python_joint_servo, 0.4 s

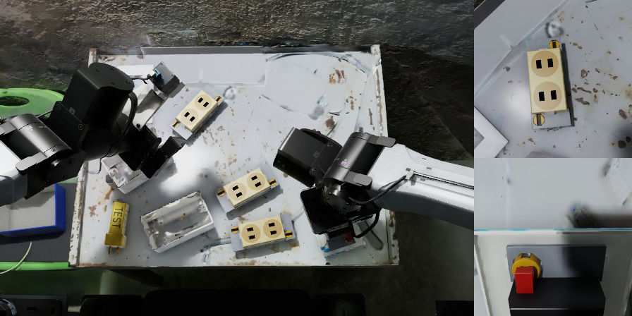R joints 58 106 69 -54 0 39, 172 -133 689, -2 -2 -100, 31 -95 1, 39. L joints -40 86 55 -21 1 7, 296 141 775, 46 -41 -79, -73 -68 -7, 92. Camera -1 -8 1504, 31 4 -95, 1 -100 -3
right.servo_j([1.004, 1.849, 1.202, -0.950, 0.004, 0.678])
right.gripper.move(0.039)
left.servo_j([-0.706, 1.505, 0.961, -0.363, 0.023, 0.121])
left.gripper.move(0.092)

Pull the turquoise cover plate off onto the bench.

right.servo_j([0.865, 1.416, 1.041, -0.882, -0.271, 0.621])
right.gripper.move(0.028)
left.servo_j([-0.789, 1.370, 0.672, 0.285, 0.142, 0.548])
